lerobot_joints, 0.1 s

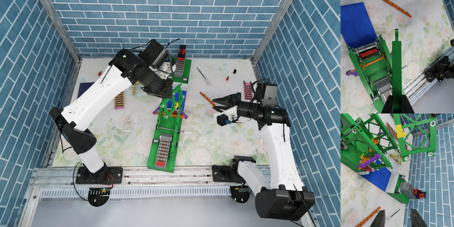R joints -6 50 51 -50 -53 -111, 227 -192 265, 48 75 -46, 53 16 83, 32. L joints -45 99 114 -77 14 -22, 242 -1 304, 15 -49 -86, -49 -79 37, 11. Camera -171 13 890, 49 -3 -87, -1 -100 2
{"right_j1.pos": -6.0, "right_j2.pos": 49.7, "right_j3.pos": 50.9, "right_j4.pos": -49.6, "right_j5.pos": -52.7, "right_j6.pos": -111.2, "right_grip.pos": 35, "left_j1.pos": -45.2, "left_j2.pos": 98.8, "left_j3.pos": 113.9, "left_j4.pos": -77.4, "left_j5.pos": 14.2, "left_j6.pos": -21.9, "left_grip.pos": 12}

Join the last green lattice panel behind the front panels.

{"right_j1.pos": -9.8, "right_j2.pos": 53.5, "right_j3.pos": 50.9, "right_j4.pos": -54.7, "right_j5.pos": -57.2, "right_j6.pos": -111.7, "right_grip.pos": 34, "left_j1.pos": -39.4, "left_j2.pos": 95.4, "left_j3.pos": 110.1, "left_j4.pos": -80.9, "left_j5.pos": 13.9, "left_j6.pos": -16.9, "left_grip.pos": 0}
